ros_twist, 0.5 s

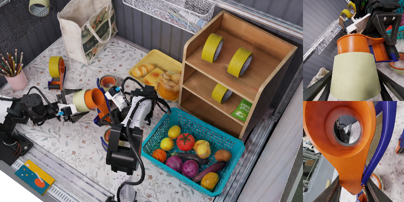R 230 -60 178, -36 80 -47, 85 7 -52, 46. L 224 46 215, 84 -53 -8, -41 -54 -73, 86. Camera -249 -593 1248, 49 33 -81, 55 -83 -1

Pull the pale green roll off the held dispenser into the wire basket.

right_twist: {linear: {x: 0.021, y: -0.005, z: 0.029}, angular: {x: 0.02, y: 0.01, z: -0.05}}
right_gripper: {position: 0.002}
left_twist: {linear: {x: -0.003, y: 0.054, z: -0.009}, angular: {x: -0.04, y: 0.05, z: 0.07}}
left_gripper: {position: 0.082}
